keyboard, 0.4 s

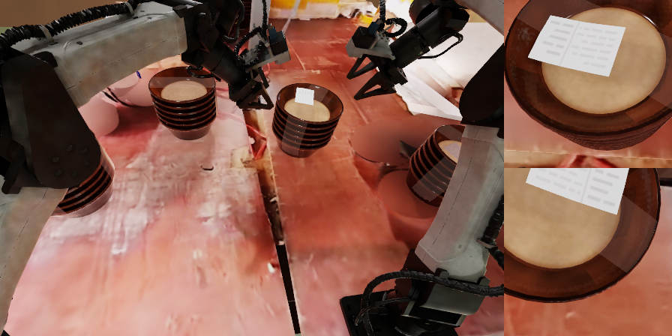R 266 279 493, -54 83 15, -7 -21 97, 64. L 53 299 463, 75 64 18, 12 15 -98, 64. Camera 465, 5 78 63, 100 -7 0

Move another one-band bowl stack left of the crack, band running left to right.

R> a3 f53 s1 k4 q3 j1 L> d3 f45 w1 k1 e1 j1
